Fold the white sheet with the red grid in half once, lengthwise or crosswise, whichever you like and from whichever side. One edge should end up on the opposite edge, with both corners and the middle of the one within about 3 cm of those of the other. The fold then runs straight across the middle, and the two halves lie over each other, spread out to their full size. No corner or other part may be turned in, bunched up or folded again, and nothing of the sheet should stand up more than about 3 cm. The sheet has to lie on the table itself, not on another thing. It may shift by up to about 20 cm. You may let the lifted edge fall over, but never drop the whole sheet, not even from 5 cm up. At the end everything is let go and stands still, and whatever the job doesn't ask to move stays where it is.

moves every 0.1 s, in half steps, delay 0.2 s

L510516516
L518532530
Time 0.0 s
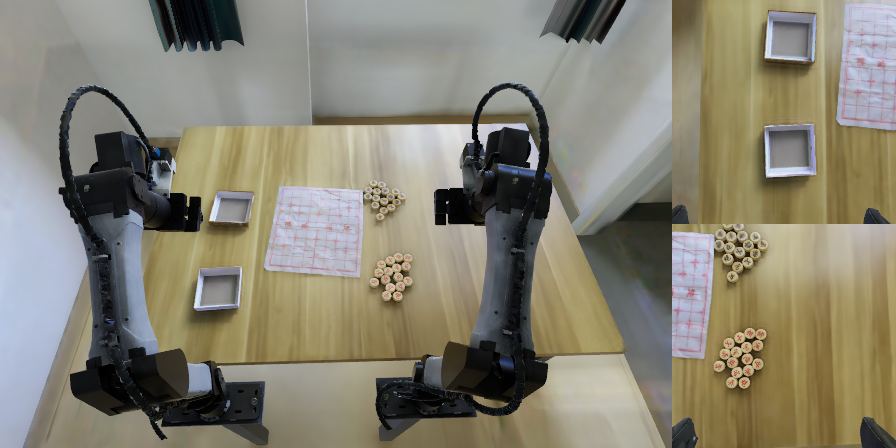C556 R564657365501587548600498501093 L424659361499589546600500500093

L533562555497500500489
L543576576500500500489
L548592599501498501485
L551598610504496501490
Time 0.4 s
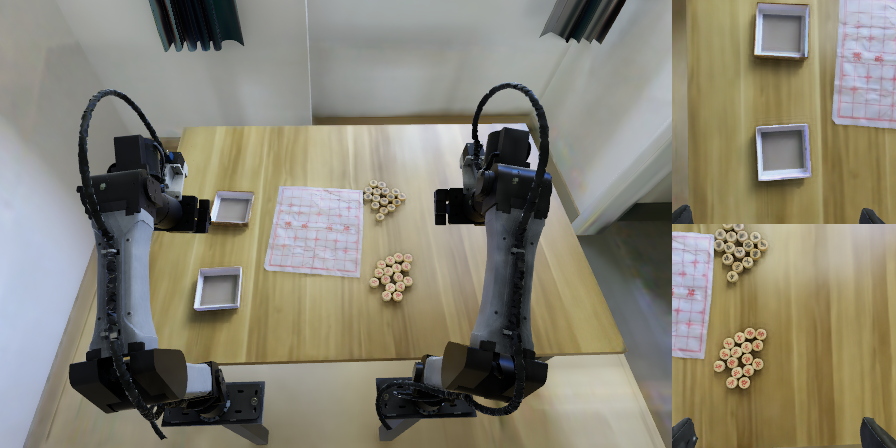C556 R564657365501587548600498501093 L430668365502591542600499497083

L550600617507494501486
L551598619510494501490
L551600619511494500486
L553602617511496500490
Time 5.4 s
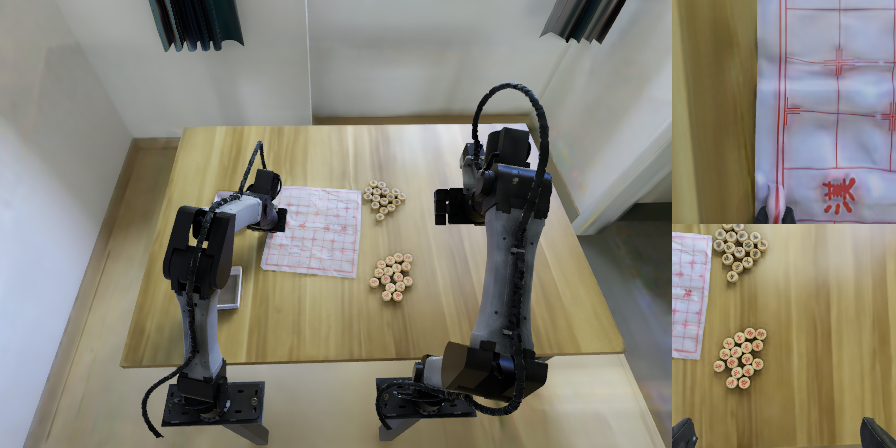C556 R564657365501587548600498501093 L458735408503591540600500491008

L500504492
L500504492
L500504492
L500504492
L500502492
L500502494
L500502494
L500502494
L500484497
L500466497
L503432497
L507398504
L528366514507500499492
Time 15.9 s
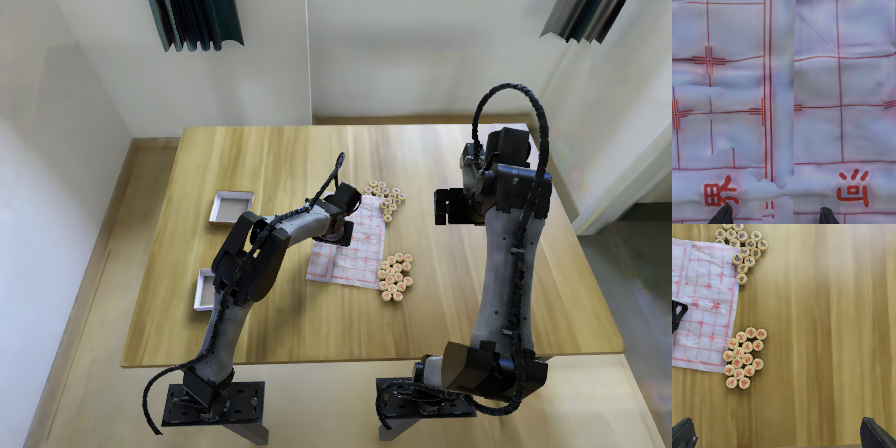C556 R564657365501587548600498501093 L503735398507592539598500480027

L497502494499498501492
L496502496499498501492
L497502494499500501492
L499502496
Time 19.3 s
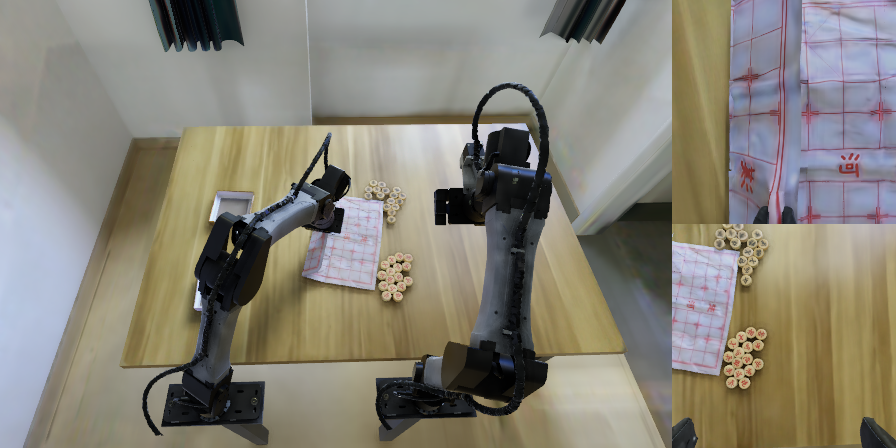C556 R564657365501588548600498501093 L496722399508592539598500480008

L500514500
L499514499
L497514497
L499514496
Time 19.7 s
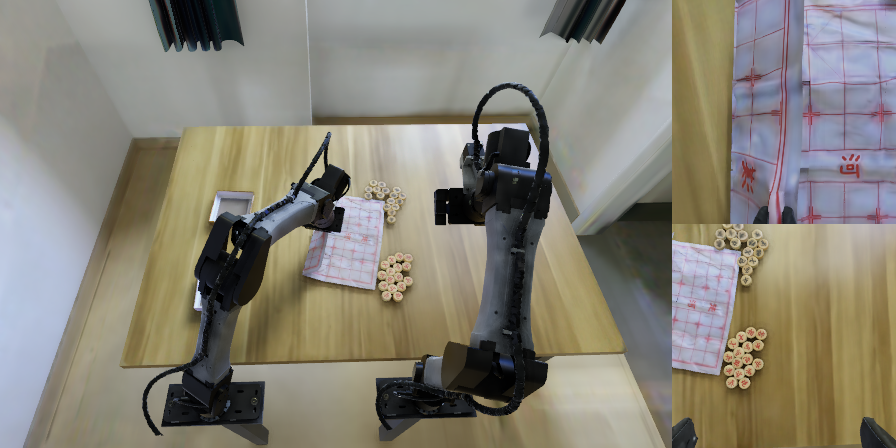C556 R564657365501588548600498501093 L497721400508592539598500480008

L499514496
L499514496
L499512496
L499508496
L499504496
L497502497
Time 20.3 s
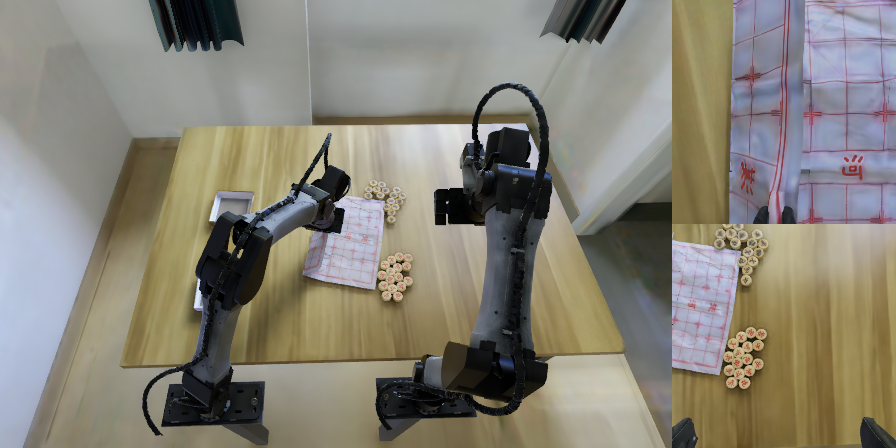C556 R564657365501588548600498501093 L497723400508592539598500480008

L499502499
hold
L499502499
L486494500
L472484503499496501492
L443478509
L421470511500494500492
L405468510500494500492
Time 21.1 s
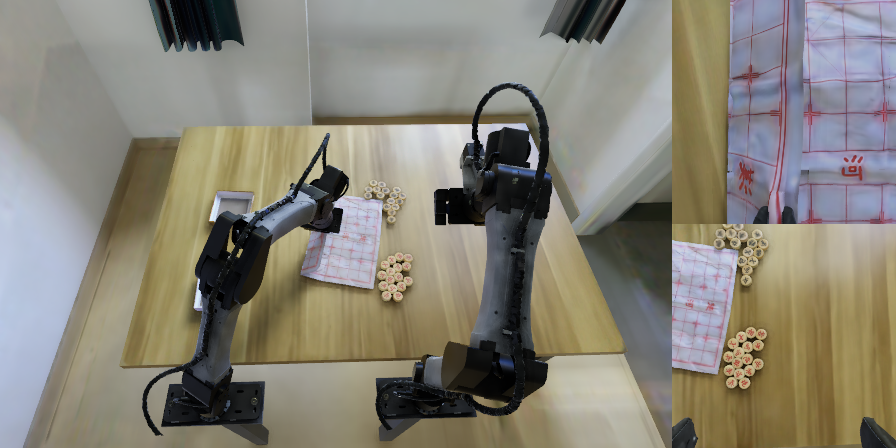C556 R564657365501588548600498501093 L493723401507592538598500482008

L405458510504494499492
L412452511507496496492
L417454510508498497492
L418460511510498496492
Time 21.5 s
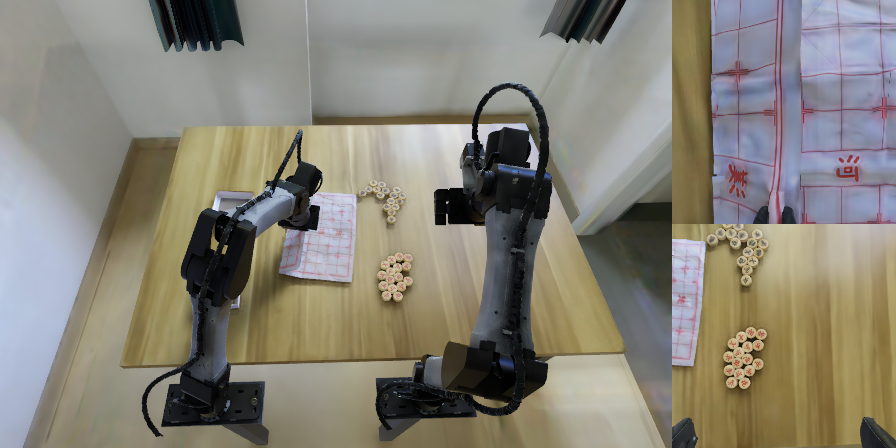C556 R564657365501588548600498501093 L476724402503594534599501488008

L417464510510498496492
L425464510510498496492
L436462510511500497492
L458460511513502496492
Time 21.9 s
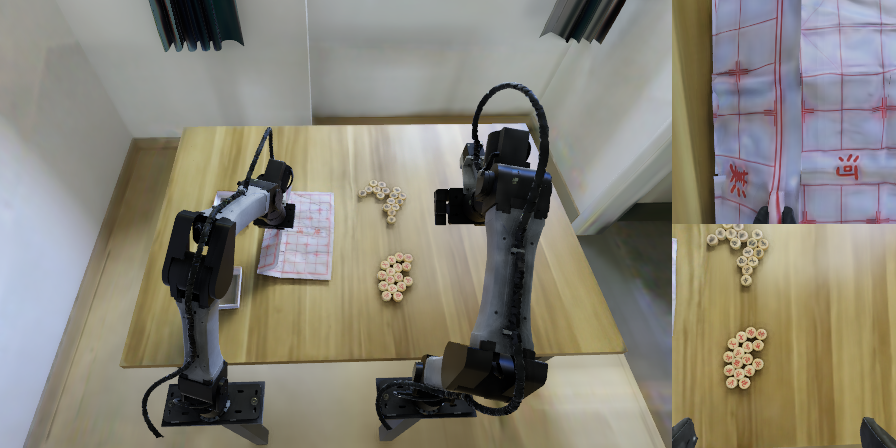C556 R564657365501588548600498501093 L460725402501594533600501493008

L472460509511504497492
L489460509511504497492
L499460510511504497492
L504462507511504497492
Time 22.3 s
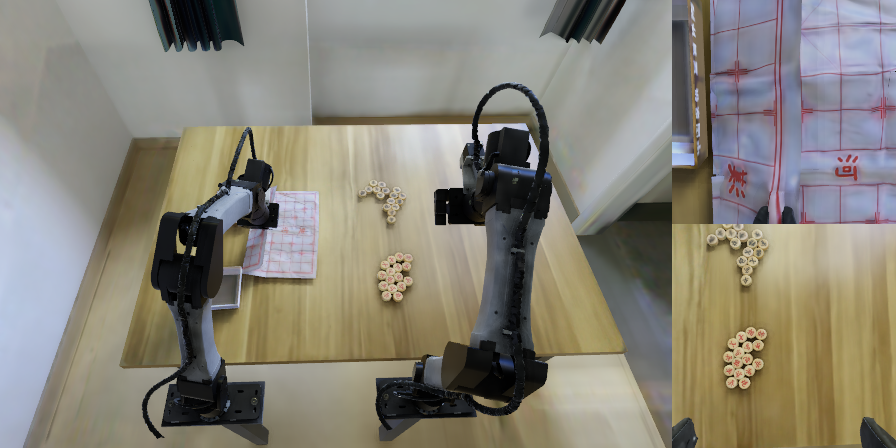C556 R564657365501588548600498501093 L453725402501594534600501494008

L506460508511502497492
L504460507511502497492
L503460508511502497492
L504466507510502499492
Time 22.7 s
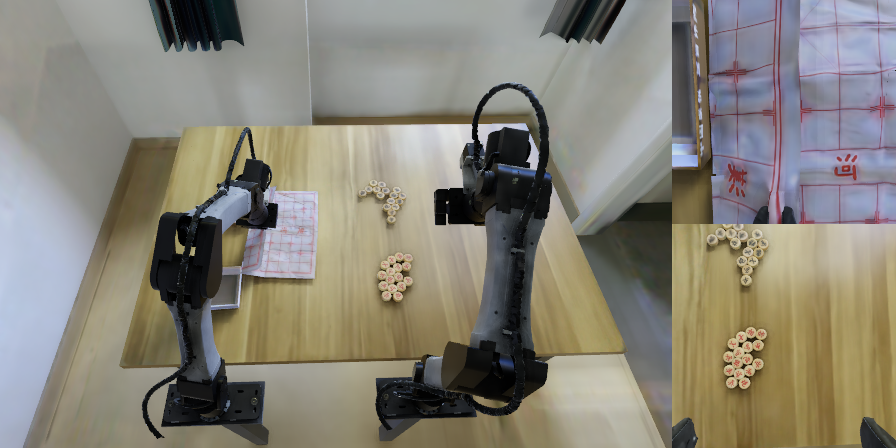C556 R564657365501588548600498501093 L453724402502594534600501493008

L503480506507500499492
L501496501
L501504499
L501506499
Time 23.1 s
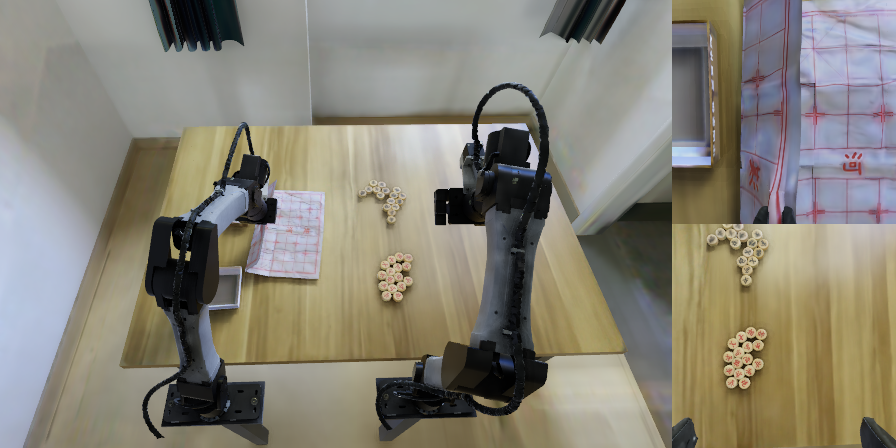C556 R564657365501588548600498501093 L454719403503592539600500492008

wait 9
L503494500
L508486500
L518470499
L528456500499498499492
L540444500
L542442500500496500492
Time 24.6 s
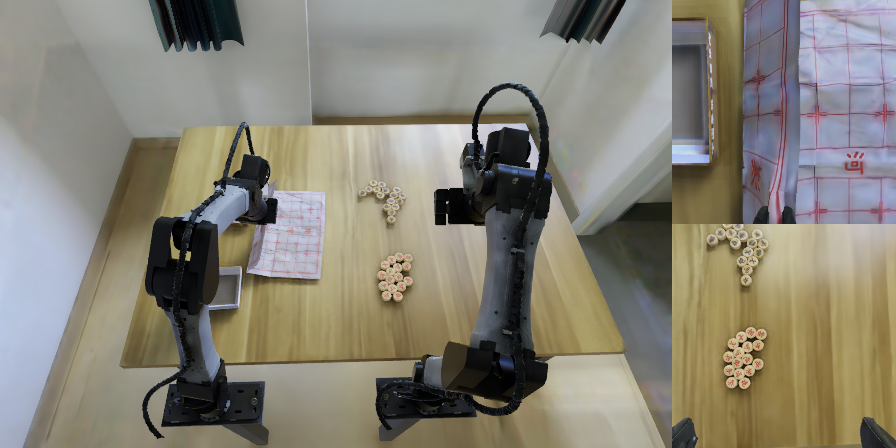C556 R564657365501588548600498501093 L455718403503592539600500493008

L544450493499494501492
L544456490497494503492
L544466490496492504492
L545474491496492504492
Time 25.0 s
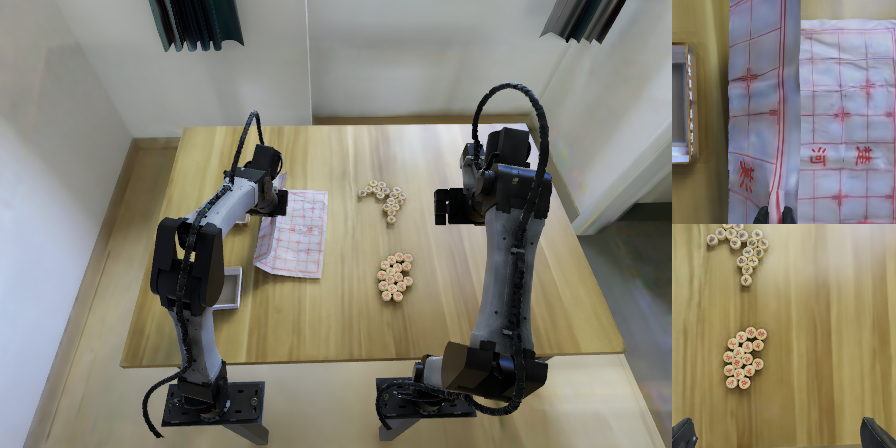C556 R564657365501588548600498501093 L464710404505592540600498492008

L540488491496492504492
L534504491494492506492
L523512491494492506492
L516512496494492506492
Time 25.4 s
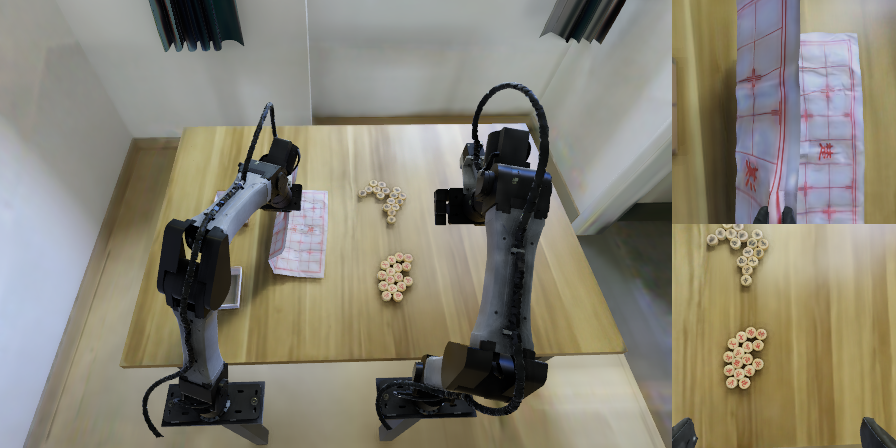C556 R564657365501588548600498501093 L472706403505591541600498493008

L506506500497494506492
L500502503497494506492
L496502501497496506492
L496504501497496506492
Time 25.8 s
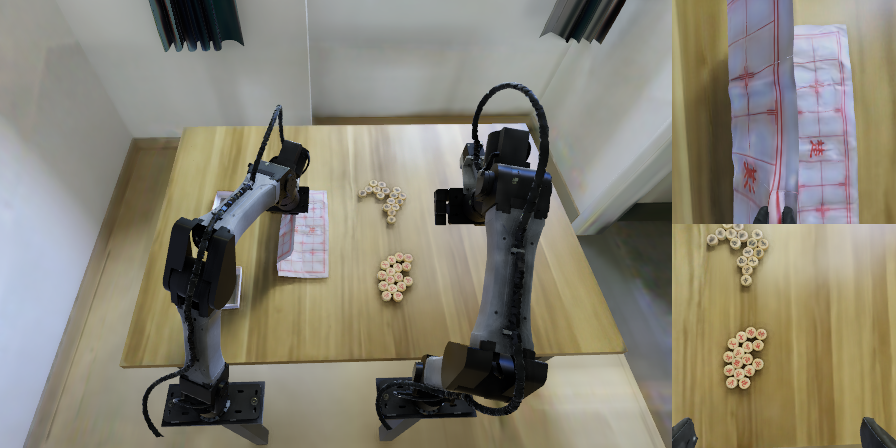C556 R564657365501588548600498501093 L475707403504592540600498495008

L496504501497498506492
L496504501497498506492
L499504501
hold
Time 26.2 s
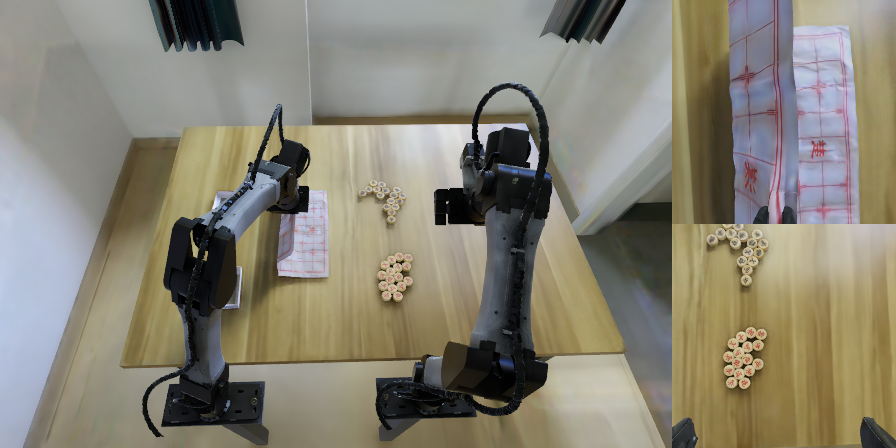C556 R564657365501588548600498501093 L474707403503592539600499496008

hold
hold
hold
hold
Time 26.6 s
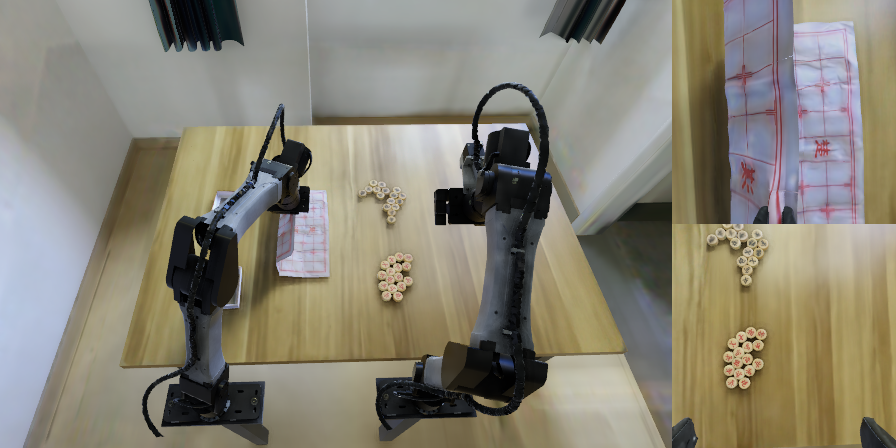C556 R564657365501588548600498501093 L474707403501592538600501496008

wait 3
L510502501
L521502501501498499492
L535508501501496499492
L547512501500494500492
L544514501500494500492
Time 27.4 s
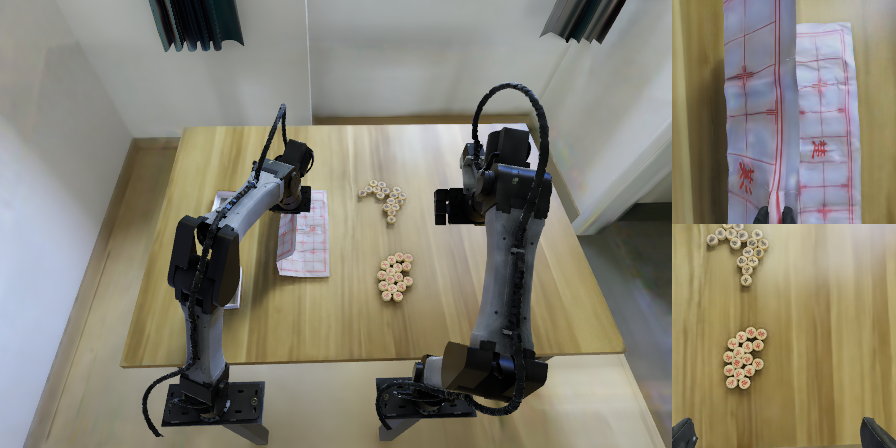C556 R564657365501588548600498501093 L477708403501592539600500496008

L533516501500492500492
L513510499500494500492
hold
L497498503
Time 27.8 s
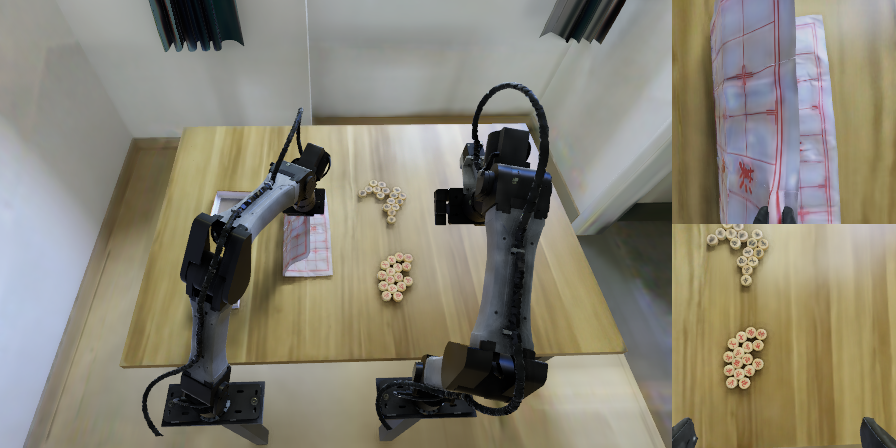C556 R564657365501588548600498501093 L484710403501592538600500498008

L497498503
L497498503
L497498503
hold
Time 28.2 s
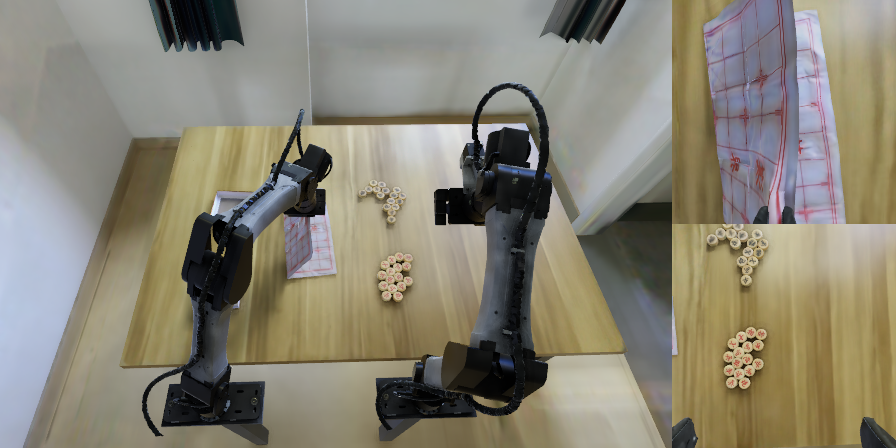C556 R564657365501588548600498501093 L484710403500592538600500499008

L508506503500496500492
L520514503500494500492
L534528506500490500492
L545542503500488500492
L547550504500486500492
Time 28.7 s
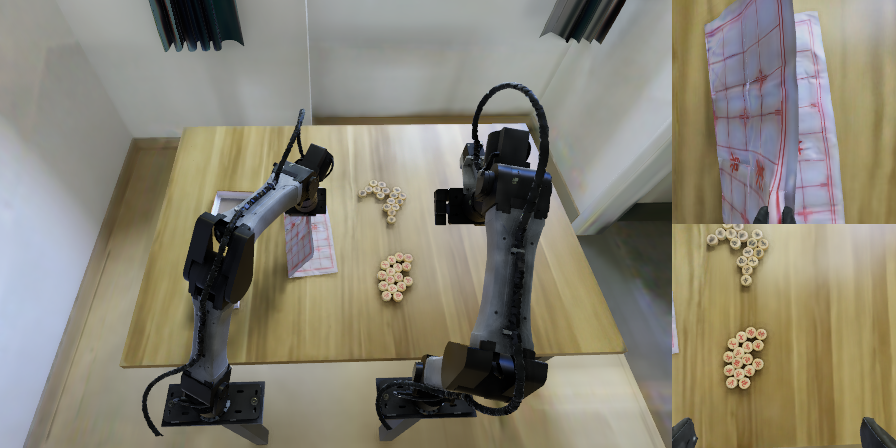C556 R564657365501588548600498501093 L485711404499592539600501502008

L542552506500484500492
L535552510503482500492
L530552510504484499492
L523550508504488499492
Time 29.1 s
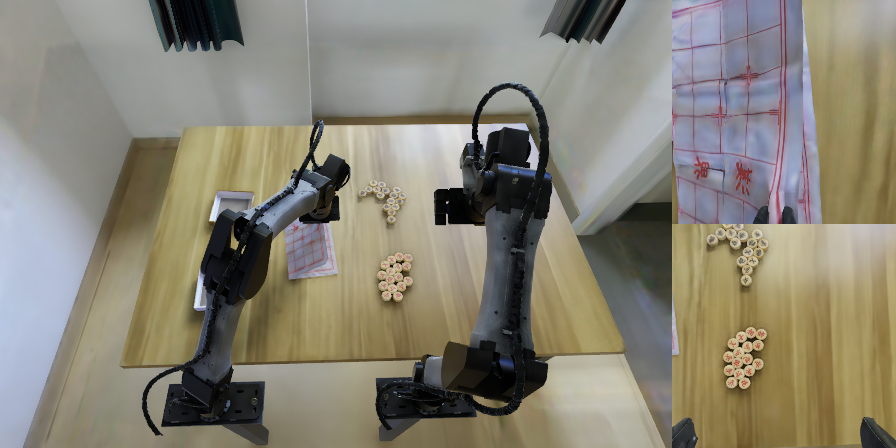C556 R564657365501588548600498501093 L493720404496593537600502508008

L518546507504492499492
L511538506
L507534501
L503526497
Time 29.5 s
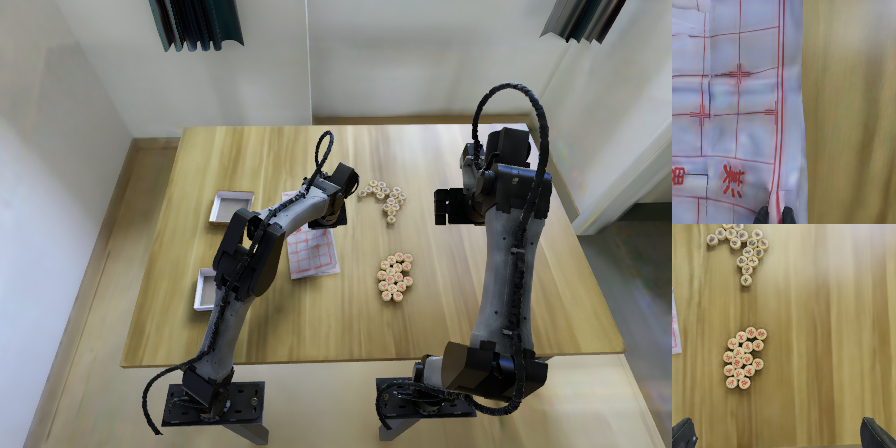C556 R564657365501588548600498501093 L496727405495592539599500513008

L500524494
L499522490
L499522490
L497522489
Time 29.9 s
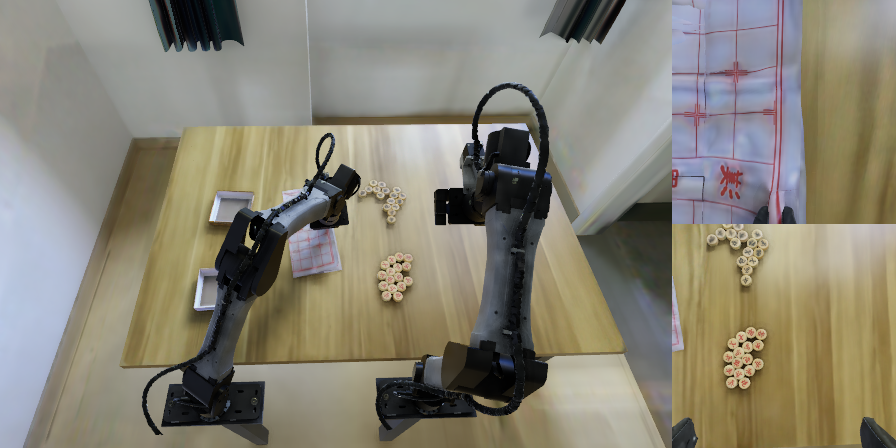C556 R564657365501588548600498501093 L497727406495591540599499514008

L497522489494502503492
L497520489
L499512493
L499504496
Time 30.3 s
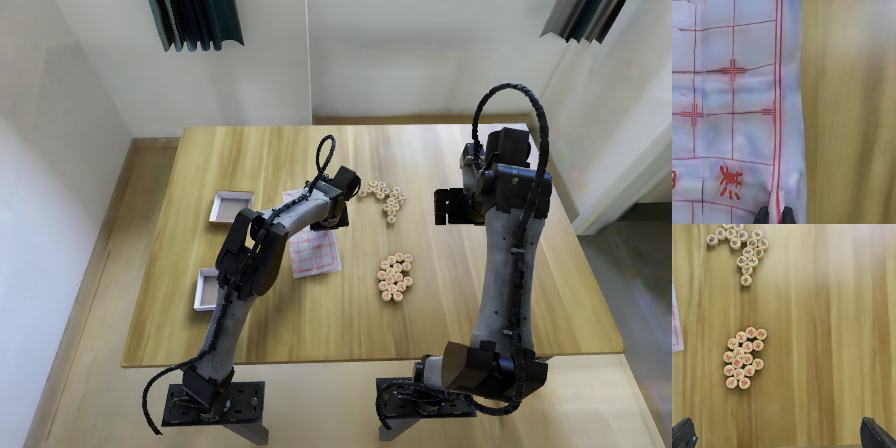C556 R564657365501588548600498501093 L496729405494592539599500514008

hold
hold
hold
hold
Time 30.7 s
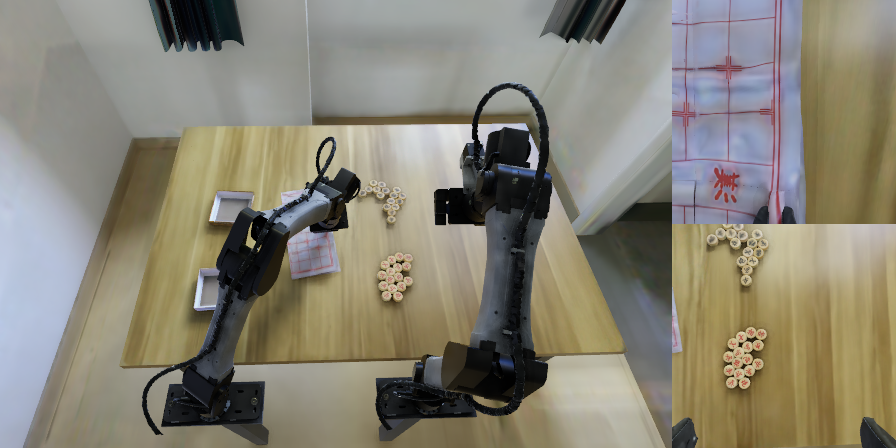C556 R564657365501588548600498501093 L496730405494592538599501514008

L501498499500500500520
L501498499500500500520
L501498499500500500516
hold
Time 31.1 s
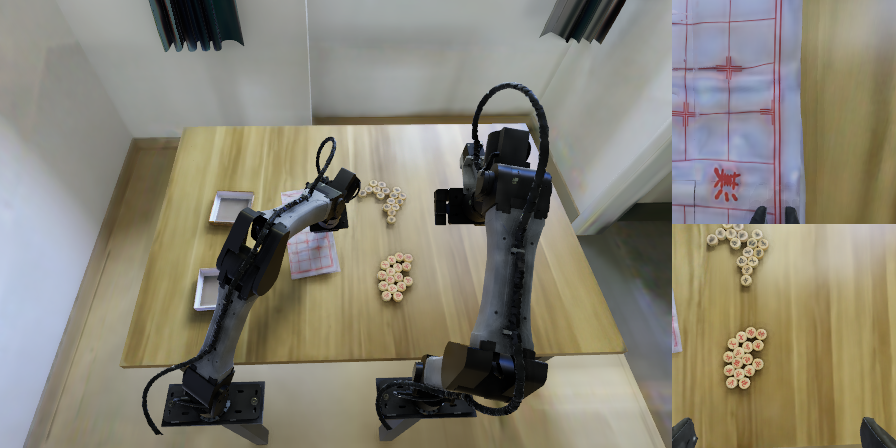C556 R564657365501588548600498500093 L496730405494592538599501514026

hold
hold
L499472499500500500518
L499444499500500500518
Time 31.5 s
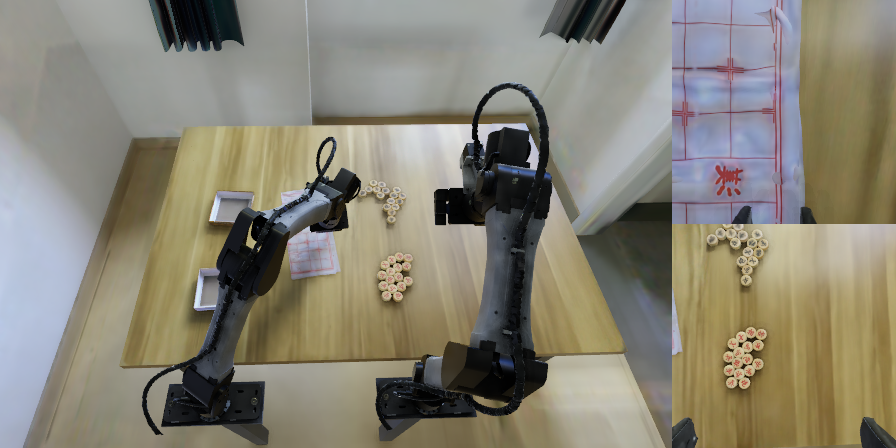C556 R564657365501588548600498500093 L496730405494592538599501513027

L497392492500500500540
L499342487503500497534
L490332467506500497534
L479336445506500497517
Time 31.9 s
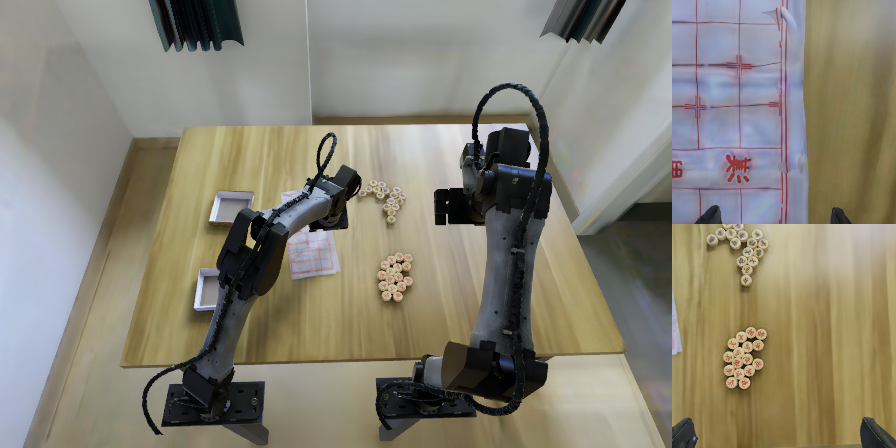C556 R564657365501588548600498500093 L496726404492593536599503513067

L474372438503500497508
L474412443
L480458460
L484482476
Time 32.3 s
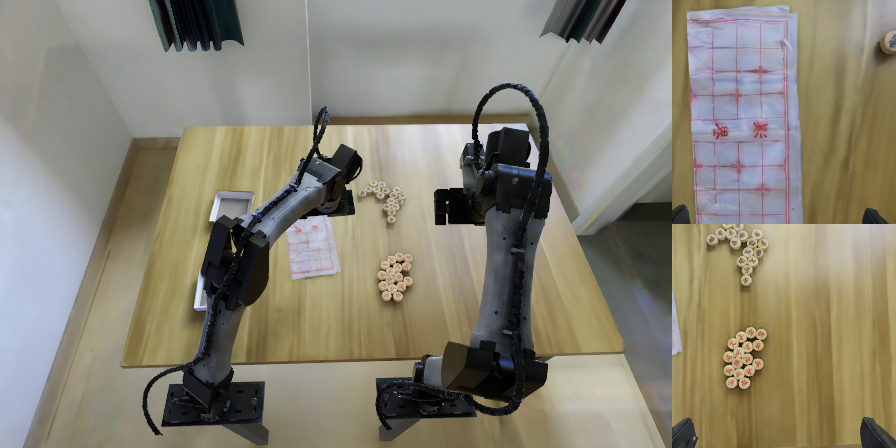C556 R564657365501588548600498500093 L495702398495592539599500512092

L491486489
L494482494
L494482494
L496482496
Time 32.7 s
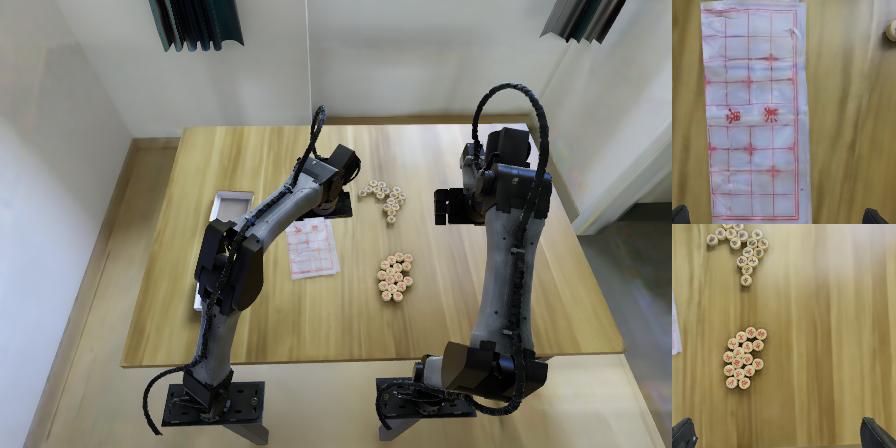C556 R564657365501588548600498500093 L494702395494593537599502512092

L496482496
L497480497
L499482499
L499488501
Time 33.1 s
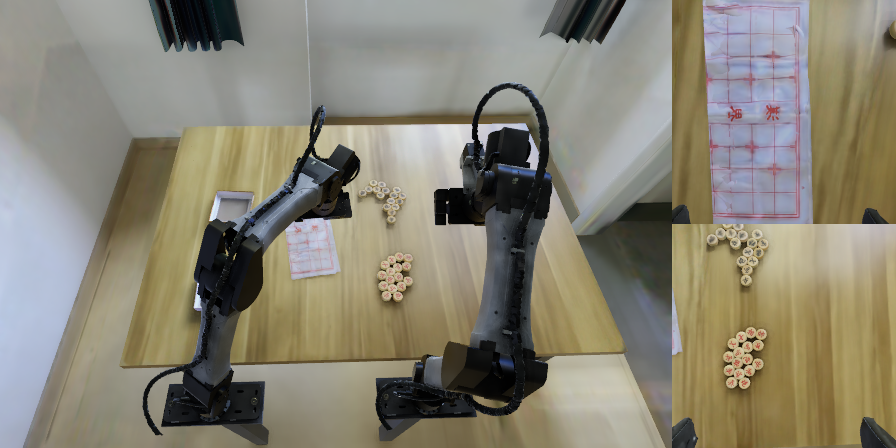C556 R564657365501588548600498500093 L493701395494593537599502513092

hold
hold
hold
R490520499499500501490
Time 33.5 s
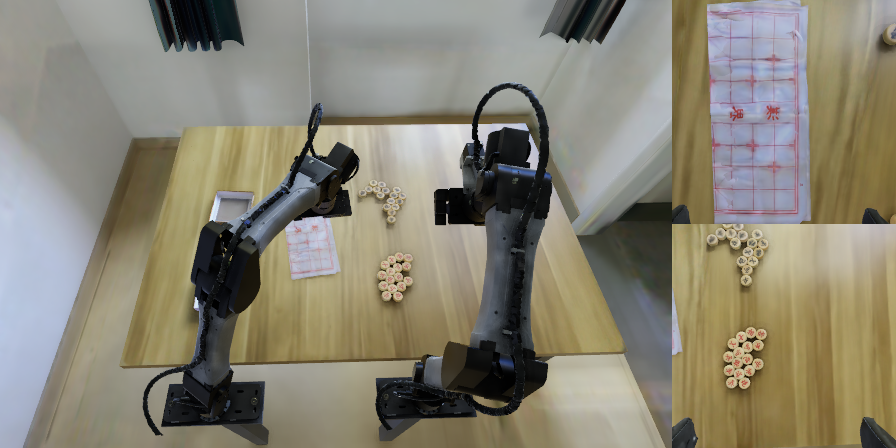C556 R564657365501588548600498500093 L493700394494592538599501513092

R479542499497500500490
R465576496494500500477
R452592497497500500482
R446606500499502499469
R445612507501506499478
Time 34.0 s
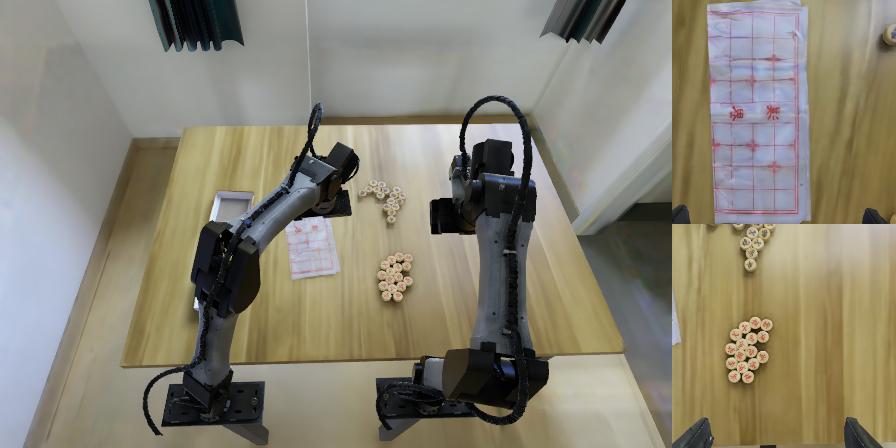C556 R559670363499591542600500503067 L493700394494592538599501513092

R445616513503508500467
R448618516503510500478
R451618518506510500472
R451618521507508501482
